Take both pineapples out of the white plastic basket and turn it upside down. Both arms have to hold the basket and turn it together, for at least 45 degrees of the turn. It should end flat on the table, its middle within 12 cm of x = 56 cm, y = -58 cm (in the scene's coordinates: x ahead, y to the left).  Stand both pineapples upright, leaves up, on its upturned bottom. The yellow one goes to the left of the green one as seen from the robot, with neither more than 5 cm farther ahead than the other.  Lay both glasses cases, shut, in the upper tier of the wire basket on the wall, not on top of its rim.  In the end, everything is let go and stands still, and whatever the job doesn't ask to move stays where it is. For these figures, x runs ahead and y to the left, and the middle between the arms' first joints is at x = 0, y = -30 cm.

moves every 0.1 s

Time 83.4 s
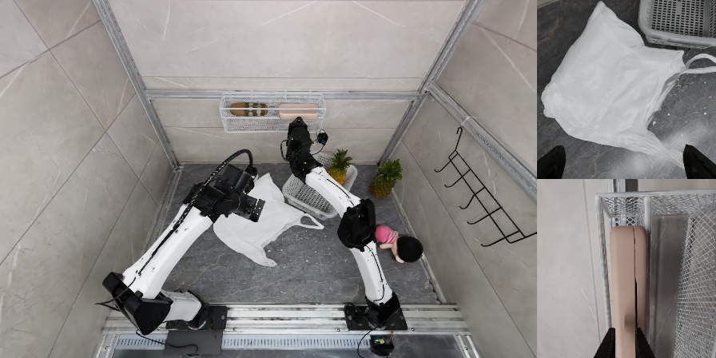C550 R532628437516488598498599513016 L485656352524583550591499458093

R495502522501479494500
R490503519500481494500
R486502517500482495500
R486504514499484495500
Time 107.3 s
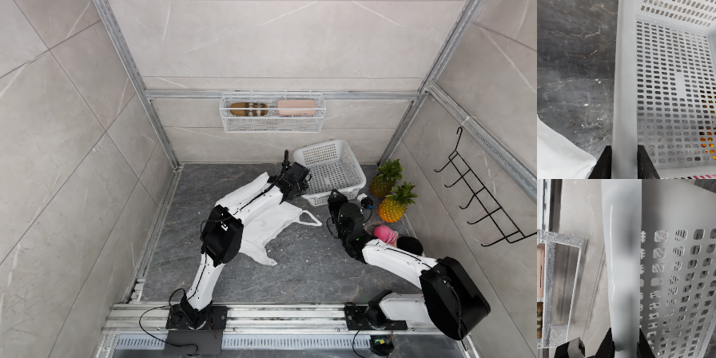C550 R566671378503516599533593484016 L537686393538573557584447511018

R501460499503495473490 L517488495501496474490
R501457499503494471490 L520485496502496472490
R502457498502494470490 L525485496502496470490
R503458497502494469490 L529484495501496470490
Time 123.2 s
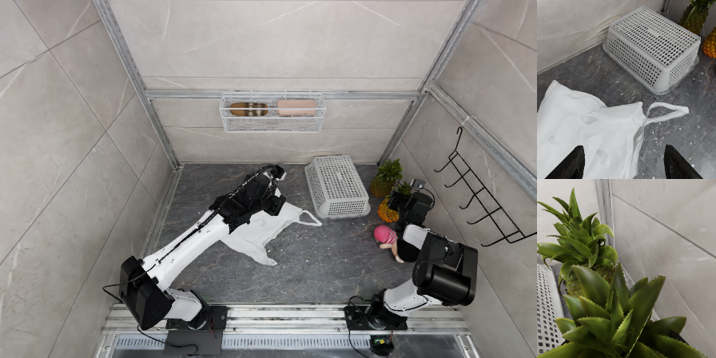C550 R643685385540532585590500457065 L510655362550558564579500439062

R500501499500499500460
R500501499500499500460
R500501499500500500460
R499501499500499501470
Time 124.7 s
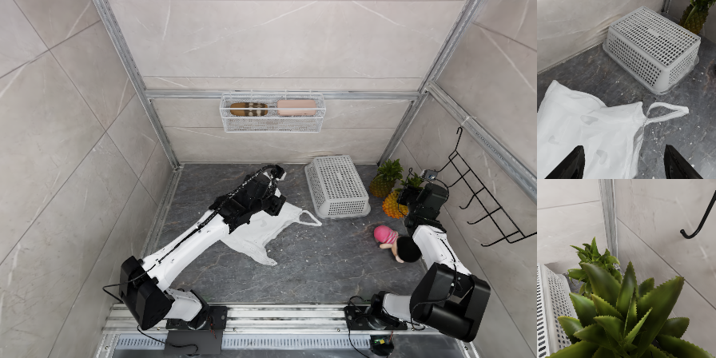C550 R640665379540533586591499458029 L510655362550558564579500439062

R452438494500489500490
R444452498498486501490
R436465506498483500490
R433470510499483500490
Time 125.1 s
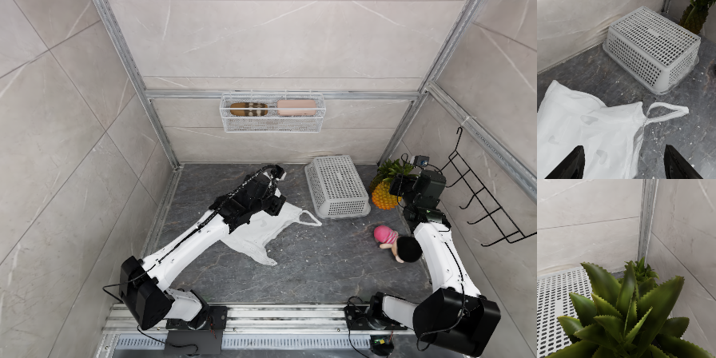C550 R619649380523534591597500476029 L510655362550558564579500439062

R432474518501482499490
R433476525502483499490
R439482537503485500490
R443486545503486500490
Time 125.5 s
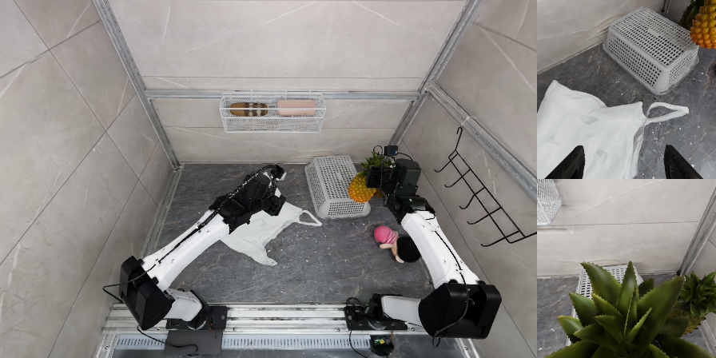C550 R595648390501537593600500499029 L510655362550558564579500439062

R451487552505489500490
R456483556507491500490
R465484551509493500490
R472484545511495501490
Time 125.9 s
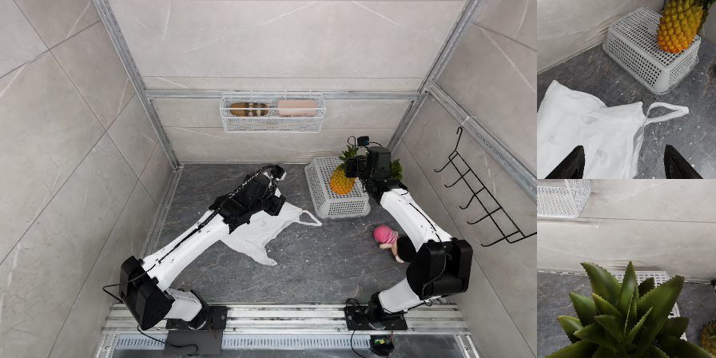C550 R581655406491542590600500510029 L510655362550558564579500439062

R483490530511497501490
R489494521511498501490
R493491513511499501490
R495498508509499501490
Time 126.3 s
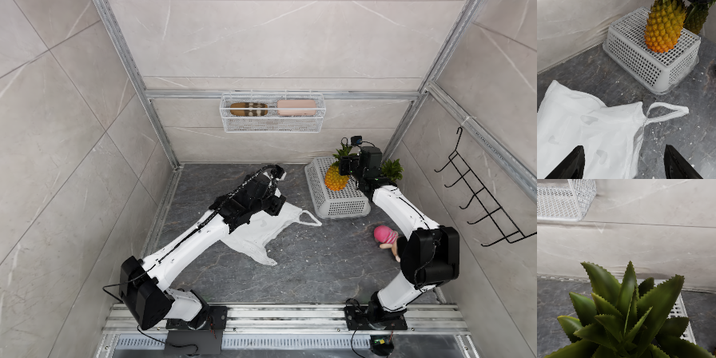C550 R578658412489538592599500512029 L510655362550558564579500439062

R495498505507500500490
R496500504505500500490
R496500503503500500490
R497500503
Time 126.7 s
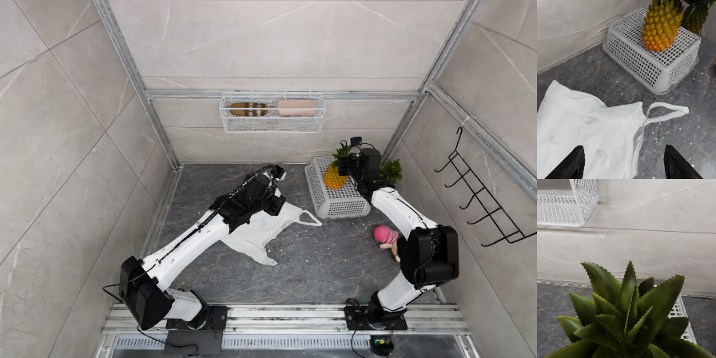C550 R578658412489534593599500512029 L510655362550558564579500439062

R497501502
R497501502
R497500502
R497501502
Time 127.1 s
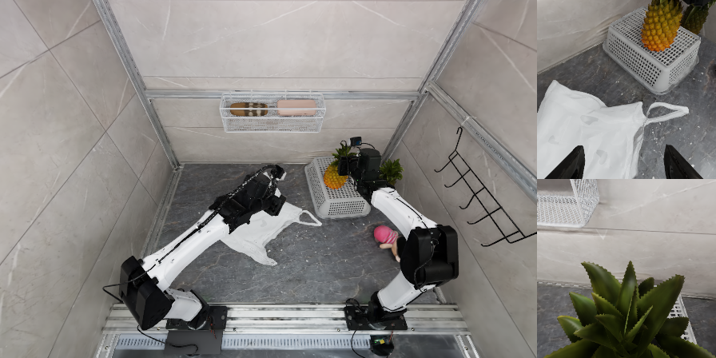C550 R578658413489533594599500512029 L510655362550558564579500439062

R498501502
hold
hold
hold
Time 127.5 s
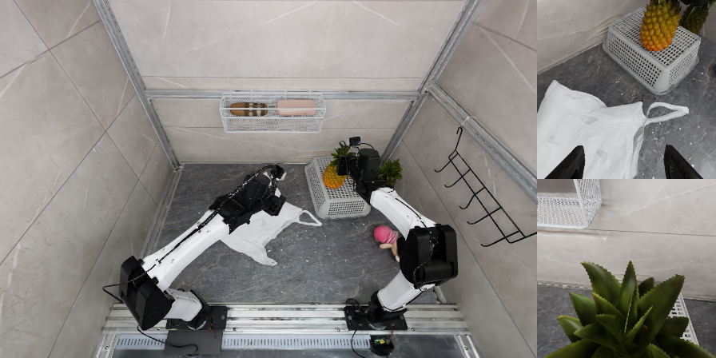C550 R577658413488532594599499512029 L510655362550558564579500439062

hold
R501501500500500500540
R500501500500500500540
R501501499500500500534
R501501499499500500505
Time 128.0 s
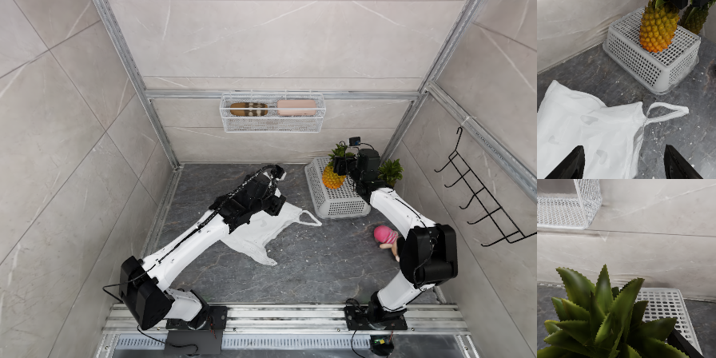C550 R577658413488532594599499513069 L510655362550558564579500439062

hold
hold
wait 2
R501497495
R502495490
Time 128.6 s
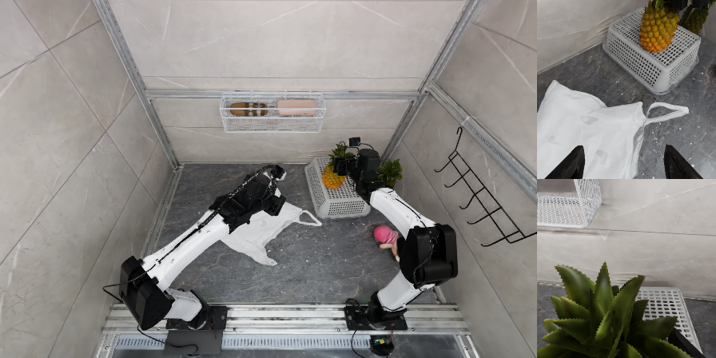C550 R577658413488533594599499513070 L510655362550558564579500439062

R503487479
R504479468
R513469458502502500500
R520465455503503500500
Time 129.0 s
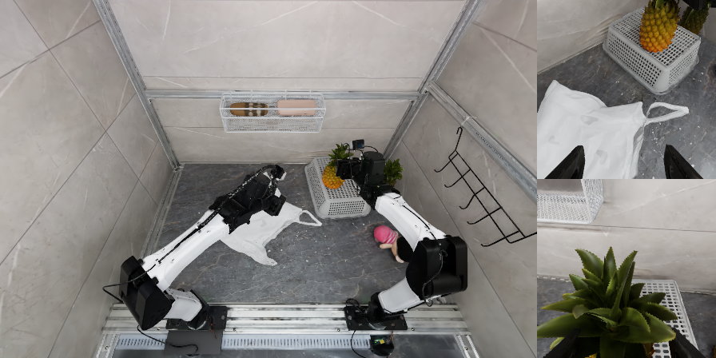C550 R578654404488533594599499513070 L510655362550558564579500439062

R535473459502507500500
R547485465500511500500
R562501475498515500523
R570511480497517500523
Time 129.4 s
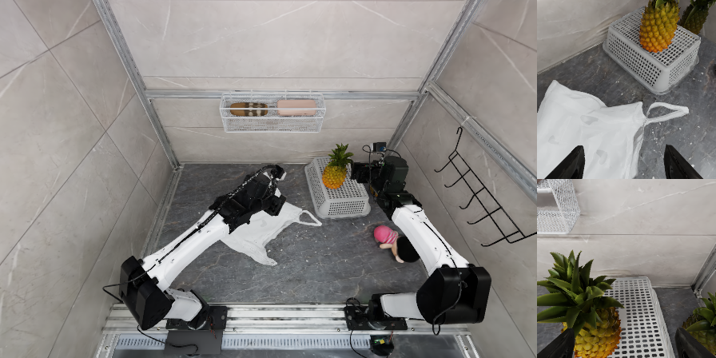C550 R593649395500531595600500500086 L510655362550558564579500439062

R576518482498519500512
R577519481499520500500
R570518484501518500500
R564513489504516499500
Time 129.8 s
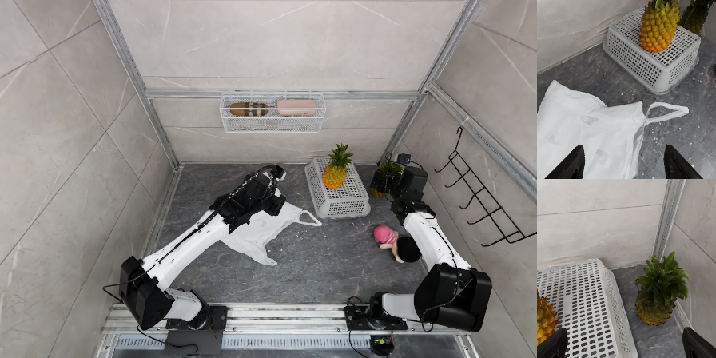C550 R616659390518538591598499481092 L510655362550558564579500439062

R553512498506513498500
R545517506506510498500
R532519514505507498500
R524517517505504499500
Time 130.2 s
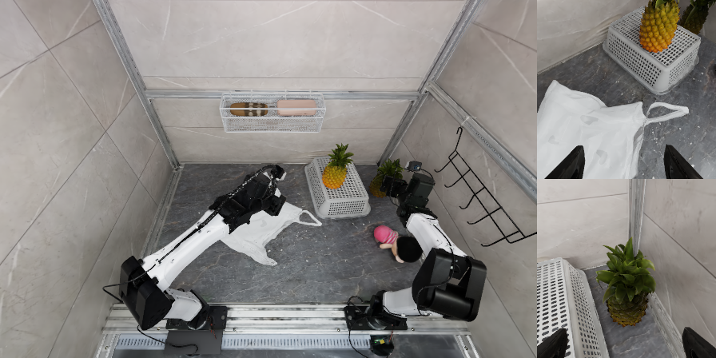C550 R632669390530537588595499468092 L510655362550558564579500439062

R514506516505502498500
R511499513506501498500
R508493508506501498500
R507490505505501498500
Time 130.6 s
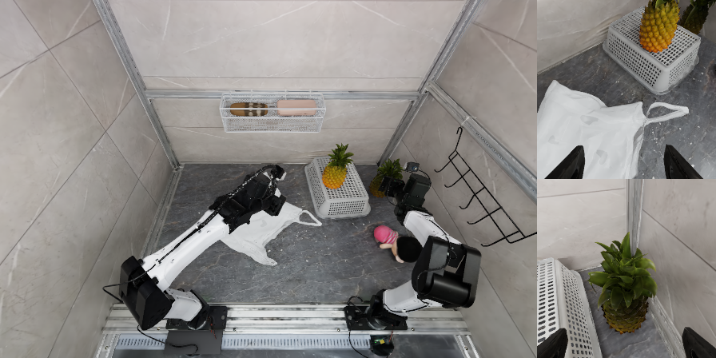C550 R634672394531536588595499467092 L510655362550558564579500439062

R506489502504501498500
R505490501504501499500
R505491501503501499500
R505491501503501499500
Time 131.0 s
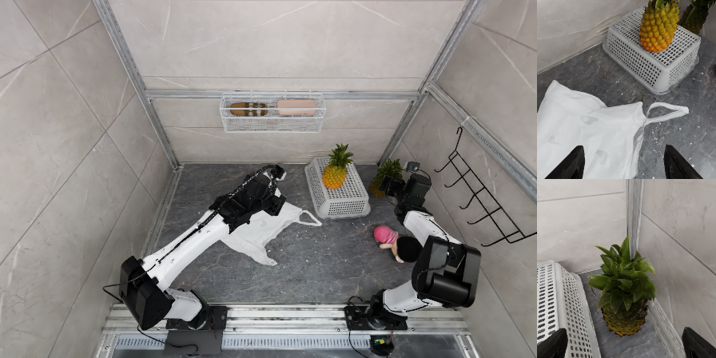C550 R634672394531535588594499467092 L510655362550558564579500439062

R505493501503501499500
R503493501
R501495501
R500497501
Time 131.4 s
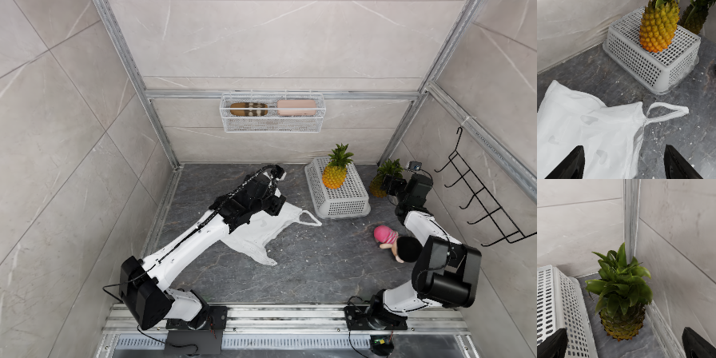C550 R635670394532533589594499466092 L510655362550558564579500439062

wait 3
R501503507
R503507514
R507516529500499500495
R509523541500499500495
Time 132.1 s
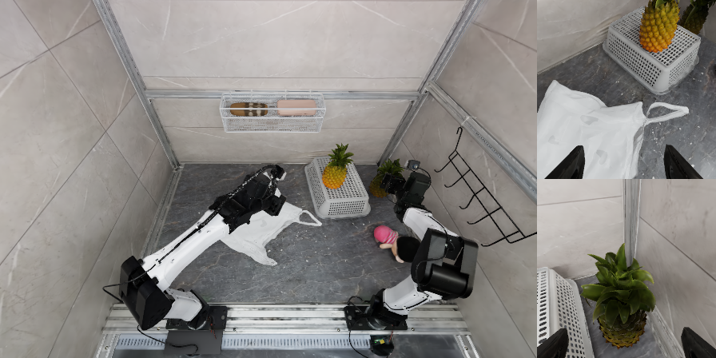C550 R637672398532533589594499466091 L510655362550558564579500439062

R510525547500499500483
R511524547501499500486
R509516542502499499483
R508511538503499499489
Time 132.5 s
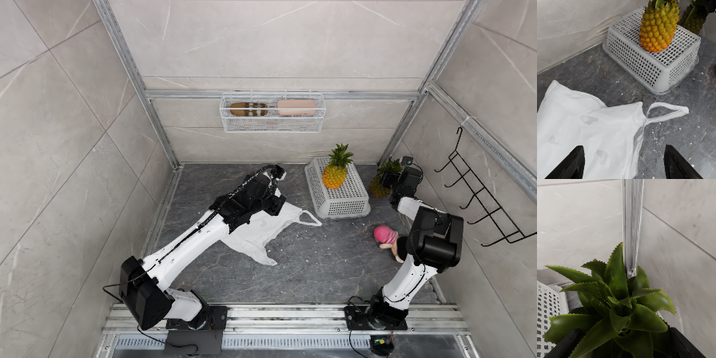C550 R642683414532534588594500466067 L510655362550558564579500439062

R504507528502499499494
R501505520
R498504511
R496503506
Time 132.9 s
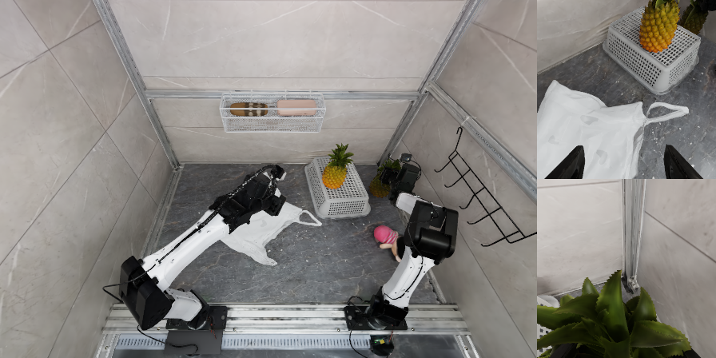C550 R644684419532532589594500466065 L510655362550558564579500439062

R495503504
R495503503
R495503503
R495503503
R495503503
R496503502
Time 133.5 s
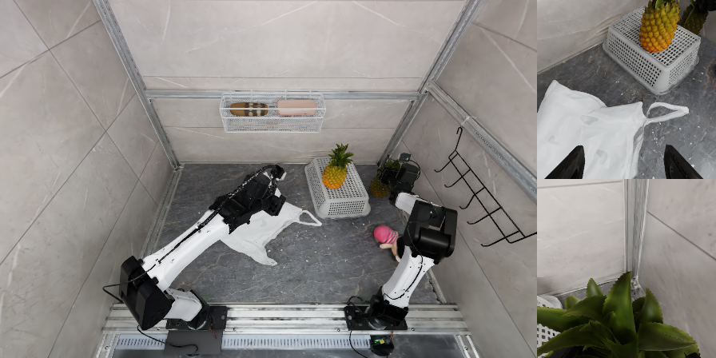C550 R643685420532533589594500467065 L510655362550558564579500439062

R498502501
hold
hold
hold
R501500500500500500460
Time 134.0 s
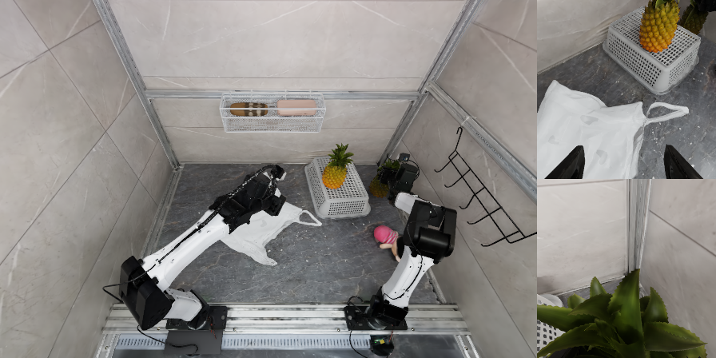C550 R643685420531533589594500467055 L510655362550558564579500439062

R501500500500500500460
R501500500500500500460
R501501500500500500469
R501501500500500500471
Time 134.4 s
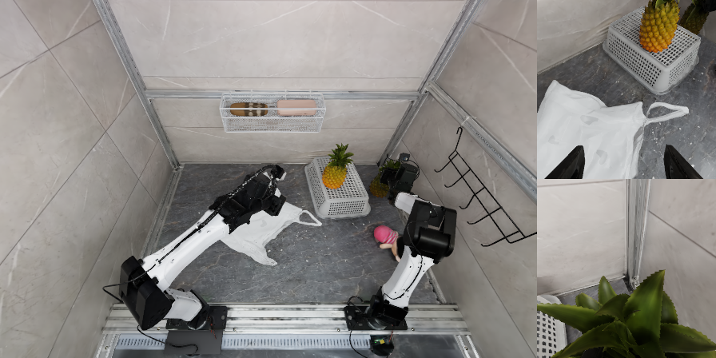C550 R643685420532533589594499467030 L510655362550558564579500439062

R501501500500500500471
R501501499500500500471
R500495496
R498489493
R495476484
R493462475
R488443463
R485425456
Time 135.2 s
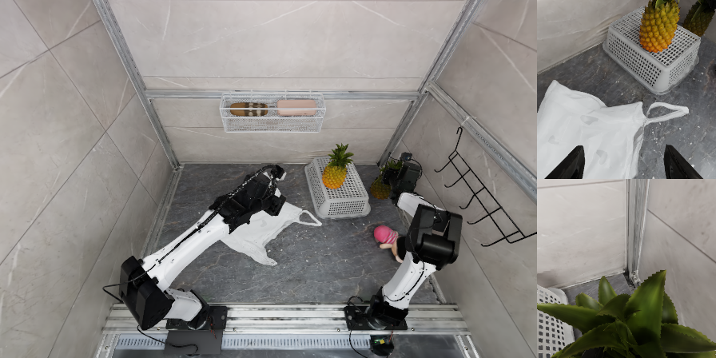C550 R642682416531536588594499467030 L510655362550558564579500439062

R479415454504499499490
R474418454503498499490
R463434461500495500490
R454446468498492501490
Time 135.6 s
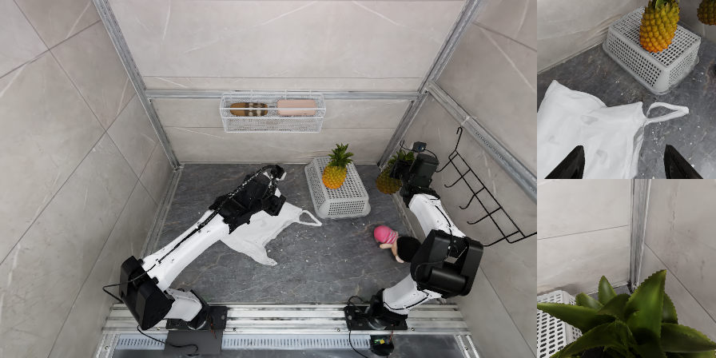C550 R633654403529532590595499470030 L510655362550558564579500439062

R446457484498489500490
R443463494500488500490
R445475511501488500490
R449485522502488500490
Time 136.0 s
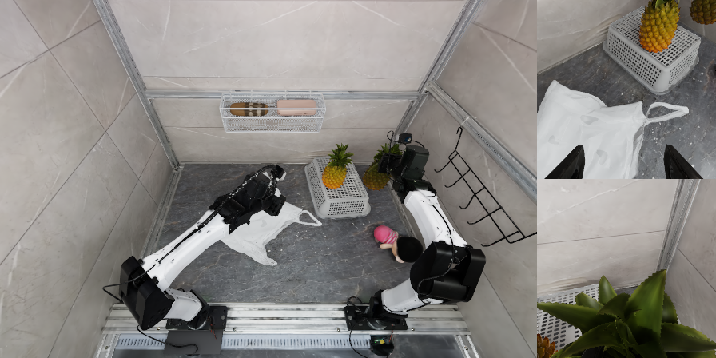C550 R615647405516534593599500483030 L510655362550558564579500439062

R463498530502491500490
R474511533502493500490
R486517524502496500490
R492511516505498499490
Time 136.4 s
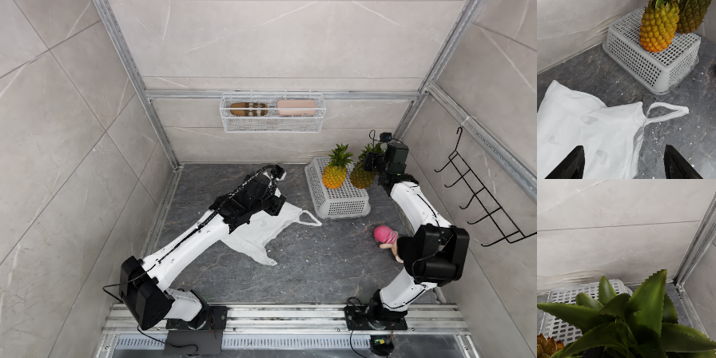C550 R607657414509540591600499490030 L510655362550558564579500439062

R495499508508499499490
R496497503509499499490
R497499501507499499490
R497500500505499499490
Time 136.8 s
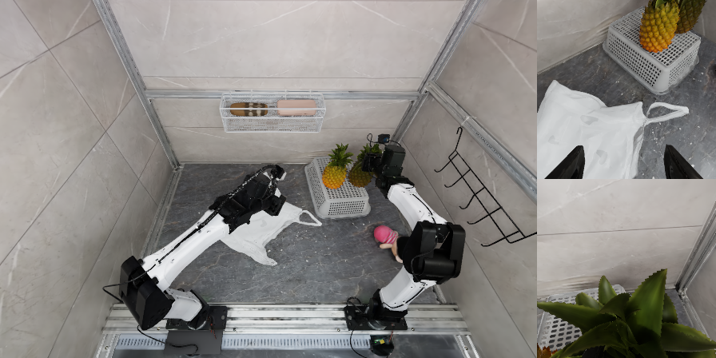C550 R607658416509535593600499490030 L510655362550558564579500439062

R497501499503499500490
R497501498
R497501498
R497501498
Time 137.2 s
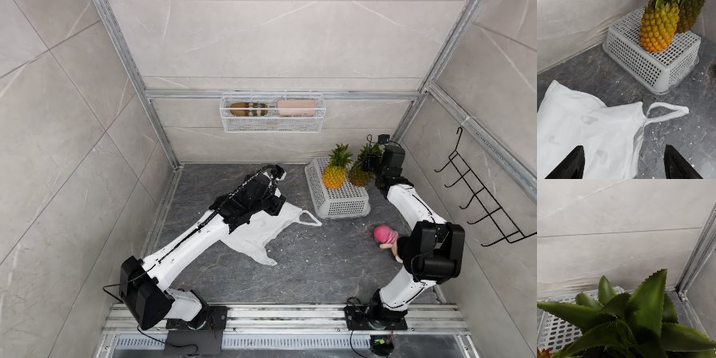C550 R607658416509534594600499490030 L510655362550558564579500439062

R497501498
R497501498
R497501497
R497501497
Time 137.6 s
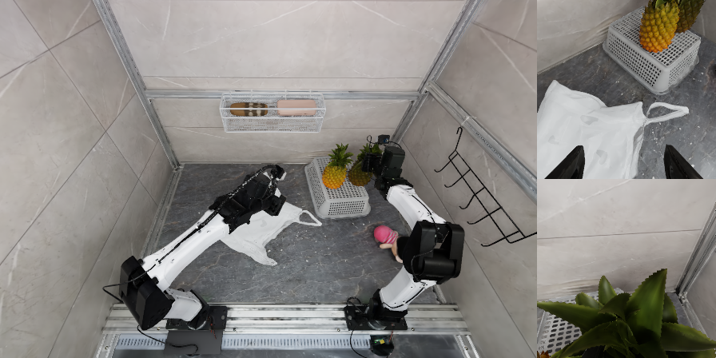C550 R607658416509532594600499490030 L510655362550558564579500439062

R497501497
R497501497
R497501497
R497501497
R497501497
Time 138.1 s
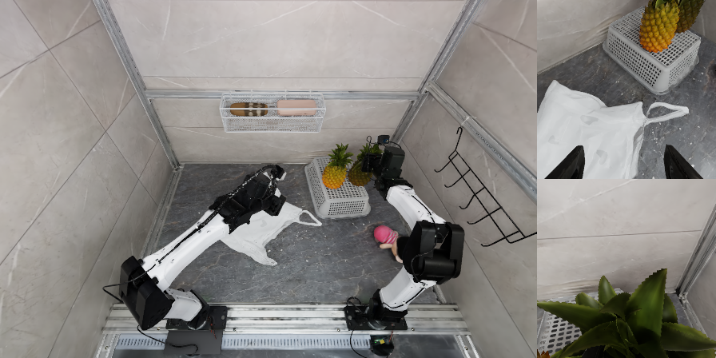C550 R606658416509531595600499491030 L510655362550558564579500439062

R498501497
R499501498
R500501498
hold
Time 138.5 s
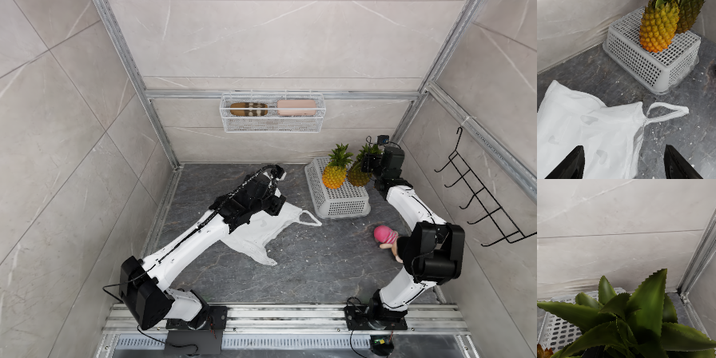C550 R606658416508532594600499492030 L510655362550558564579500439062

hold
hold
hold
hold
R501501500500501500540
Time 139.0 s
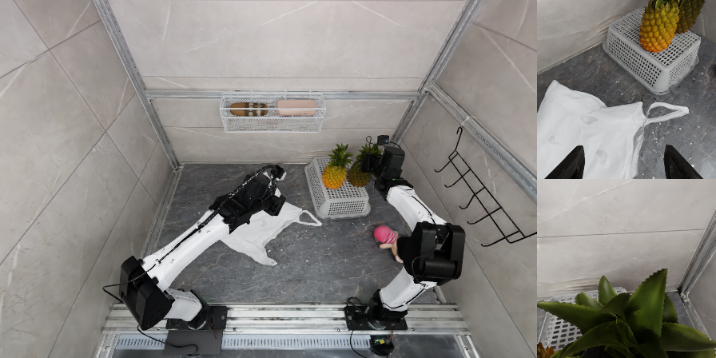C550 R606658416508532594600499492033 L510655362550558564579500439062

R501501500500501500540
R501500500500501500533
R502497501
R502496502
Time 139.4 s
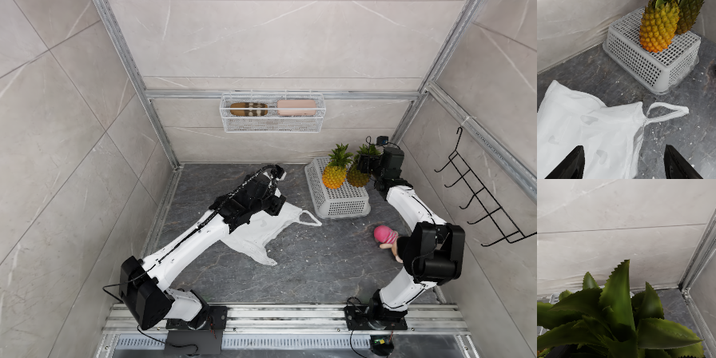C550 R605659415508534594600500492070 L510655362550558564579500439062

R502495502
R502496502
R501493498502500499510
R500491493502500499510
R499485483502500499516
R498480474502500499511
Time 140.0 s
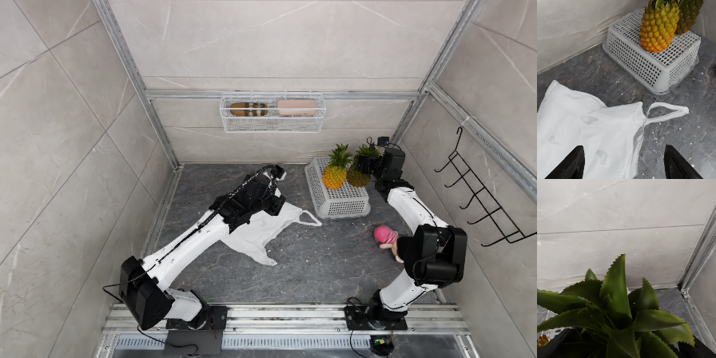C550 R605658414508534594600500492084 L510655362550558564579500439062

R497473461501500499509
R497472453
R496474446
R496478443
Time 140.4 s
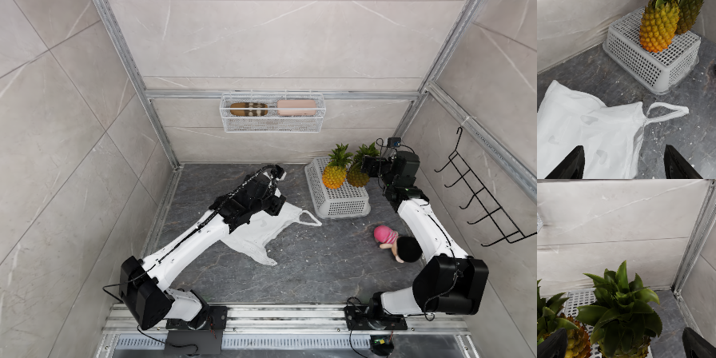C550 R604646400508529595600500492093 L510655362550558564579500439062

R496487447496500500500
R497494453494500500500
R498504466493500500500
R499509476493501500500
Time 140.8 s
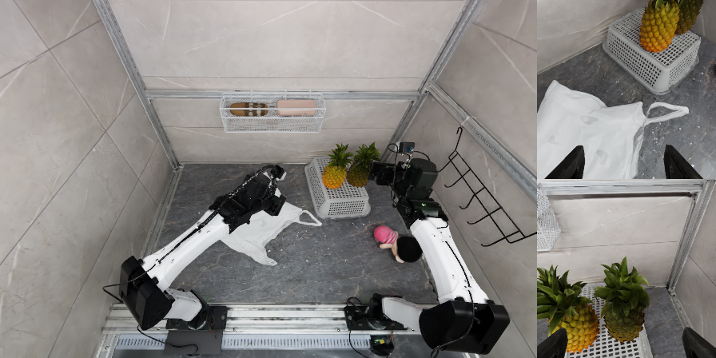C550 R602636383508526596600500492093 L510655362550558564579500439062

R500514488493500500500
R501515495493501500500
R501513499495501500500
R501510500496501499500
